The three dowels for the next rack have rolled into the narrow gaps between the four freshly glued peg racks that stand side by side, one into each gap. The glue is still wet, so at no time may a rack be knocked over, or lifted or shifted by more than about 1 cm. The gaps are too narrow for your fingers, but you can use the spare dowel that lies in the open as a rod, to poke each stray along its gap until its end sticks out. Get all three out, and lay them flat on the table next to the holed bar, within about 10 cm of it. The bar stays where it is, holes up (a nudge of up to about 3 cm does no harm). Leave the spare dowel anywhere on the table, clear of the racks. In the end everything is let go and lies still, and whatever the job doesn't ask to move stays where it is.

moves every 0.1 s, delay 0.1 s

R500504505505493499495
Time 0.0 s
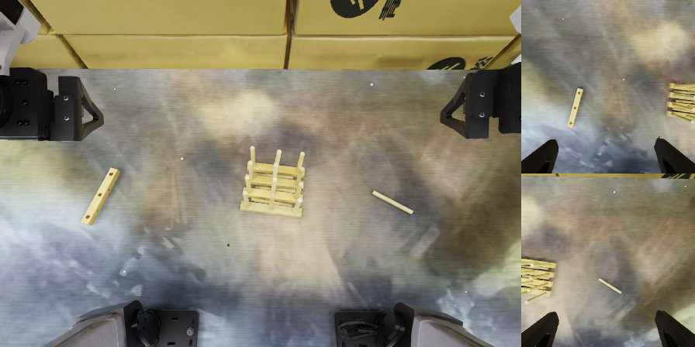C567 R572572302501589546600498502092 L435573302502589545600498498092

R500509509509486497495
R503521506511480497488
R504525502514477496490
R503519502515479496495
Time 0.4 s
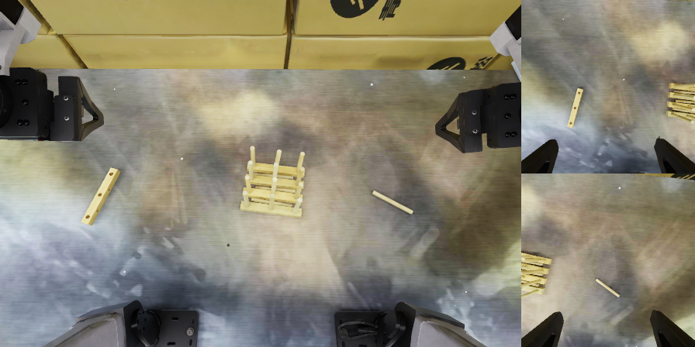C567 R573580302497589546599497511081 L435573302502589545600498498092

R502518502515477496490
R502519503516476496491
R503522500514477496495
R502525500512477497490
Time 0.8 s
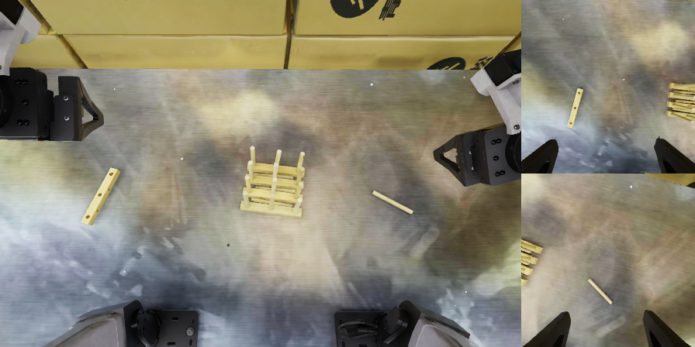C567 R576591299491586551596494527070 L435573302502589545600498498092

R502525501512476497490
R503528501512476498495
R500520501511480498500
R500521501511479498491
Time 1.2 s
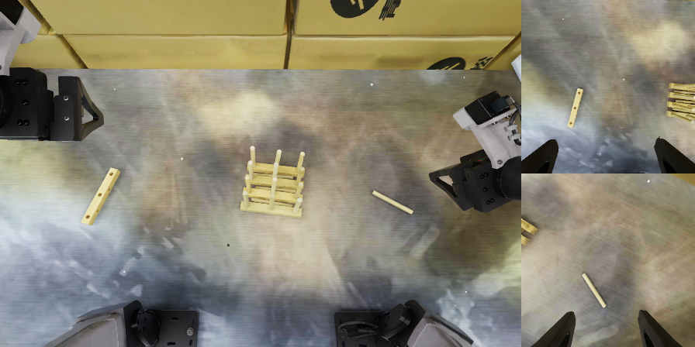C567 R579603296483584552590491543060 L435573302502589545600498498092

R501525499511477499491
R502531496509478500495
R502534494509476500490
R501534494510475500490
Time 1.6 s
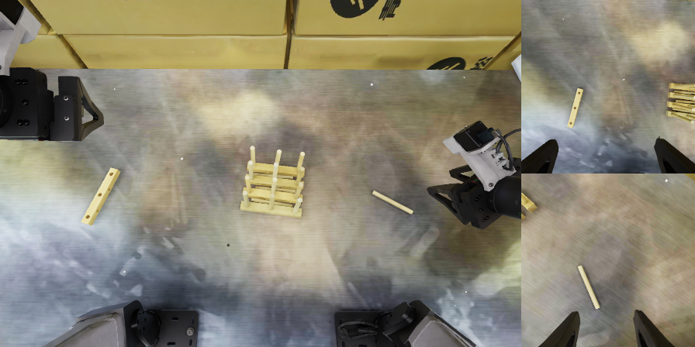C567 R582613294475581553581488557050 L435573302502589545600498498092

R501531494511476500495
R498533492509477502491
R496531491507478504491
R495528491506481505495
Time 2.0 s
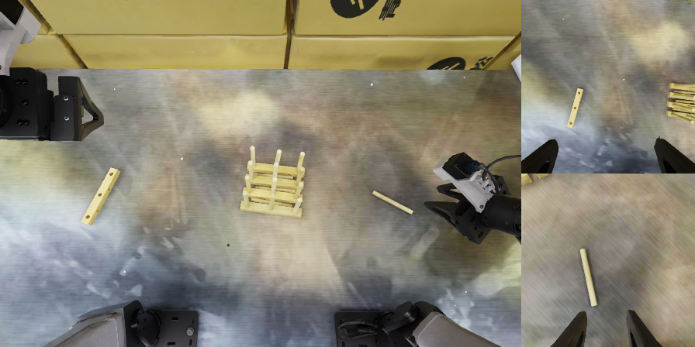C567 R585624291467580550570485570039 L435573302502589545600498498092

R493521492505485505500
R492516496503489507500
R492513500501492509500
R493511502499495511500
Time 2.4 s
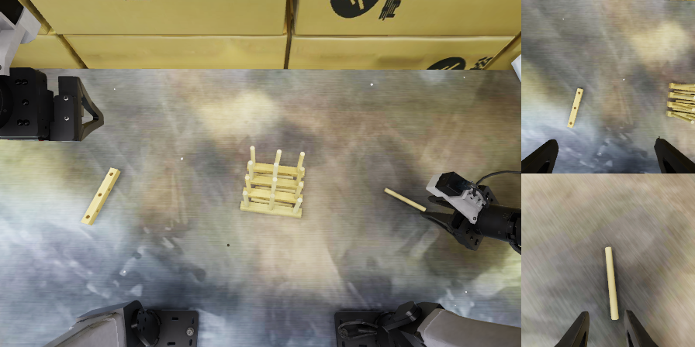C567 R586634289457579544558486581034 L435573302502589545600498498092

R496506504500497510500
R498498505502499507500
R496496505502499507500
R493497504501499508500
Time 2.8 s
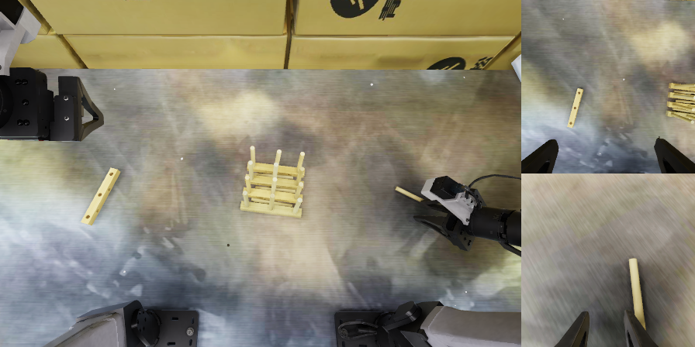C567 R585639288452578540555491583034 L435573302502589545600498498092

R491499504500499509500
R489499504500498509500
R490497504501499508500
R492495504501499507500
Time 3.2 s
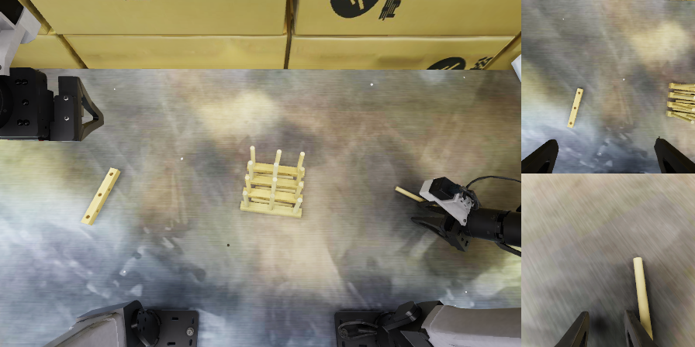C567 R585641288449577538555495583034 L435573302502589545600498498092

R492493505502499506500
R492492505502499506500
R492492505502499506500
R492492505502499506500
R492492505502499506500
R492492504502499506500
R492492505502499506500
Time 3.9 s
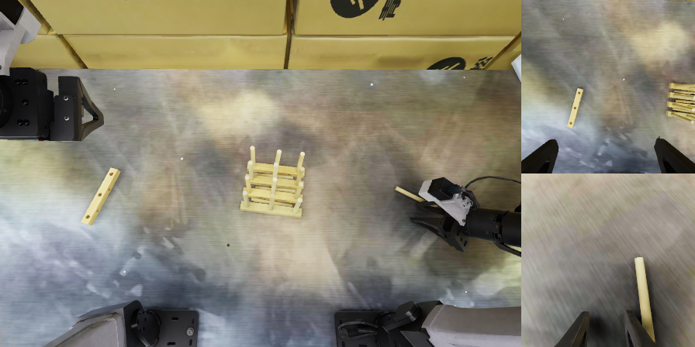C567 R585642288449577538555495584034 L435573302502589545600498498092

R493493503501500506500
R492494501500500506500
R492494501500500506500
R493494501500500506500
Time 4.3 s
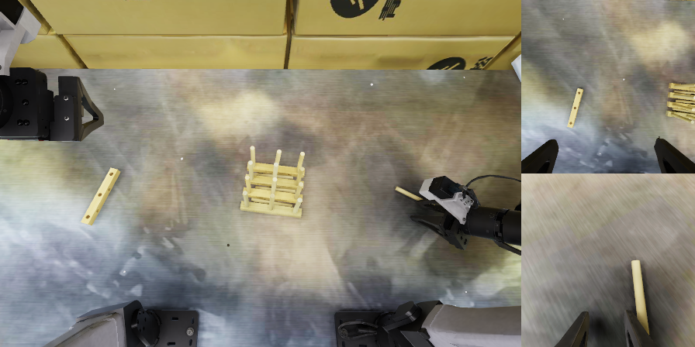C567 R585641289448576539554494584034 L435573302502589545600498498092

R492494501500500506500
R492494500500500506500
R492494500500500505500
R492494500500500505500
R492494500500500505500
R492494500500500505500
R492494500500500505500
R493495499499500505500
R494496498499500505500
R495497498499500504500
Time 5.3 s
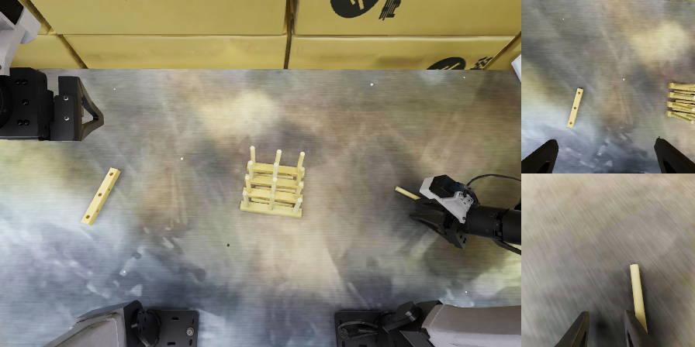C567 R584640290447575540555494584034 L435573302502589545600498498092

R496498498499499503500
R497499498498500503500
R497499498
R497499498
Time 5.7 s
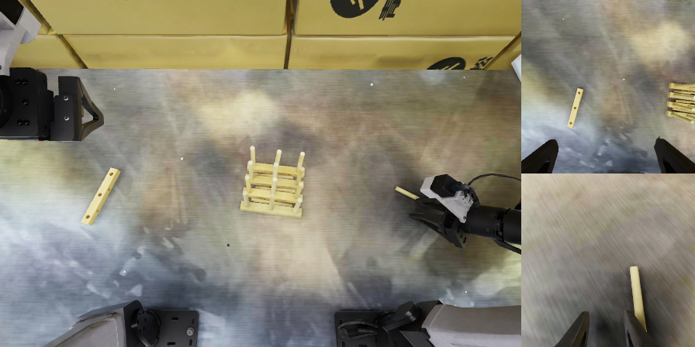C567 R584640290446574540554494584034 L435573302502589545600498498092

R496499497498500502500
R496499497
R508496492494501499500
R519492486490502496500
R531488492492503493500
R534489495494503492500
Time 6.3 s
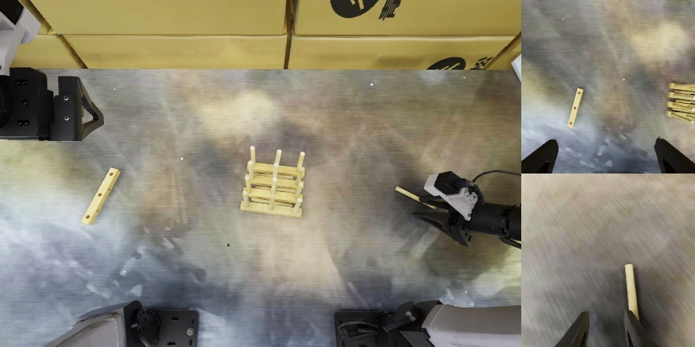C567 R586638290448576539555494584034 L435573302502589545600498498092

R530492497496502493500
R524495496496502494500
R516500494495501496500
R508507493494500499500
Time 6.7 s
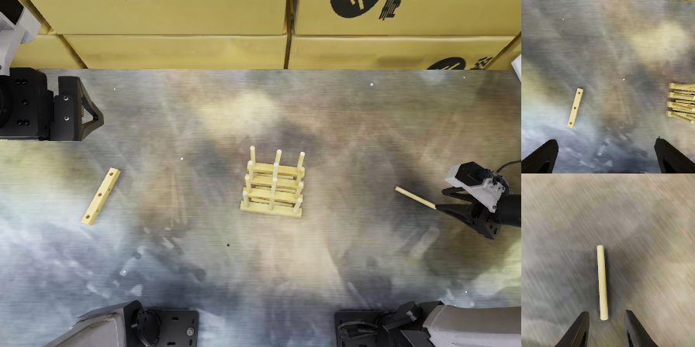C567 R595633293455579542556488582034 L435573302502589545600498498092

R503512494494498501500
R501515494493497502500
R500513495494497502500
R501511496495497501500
